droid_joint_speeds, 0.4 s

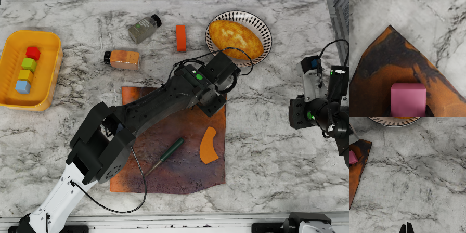R joints -4 65 55 -47 -8 -11, 295 -300 178, 55 9 -83, 17 -98 0, 0. L joints -48 142 119 -45 1 3, 373 -120 19, 23 -28 -93, -78 -63 0, 29. Camera 4 3 863, 36 -2 -93, -1 -100 2

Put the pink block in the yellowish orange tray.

[0.00, 0.00, 0.00, 0.00, 0.00, 0.00, 1.00, 0.02, -0.13, 0.17, -0.31, 0.01, 0.01, 1.00]
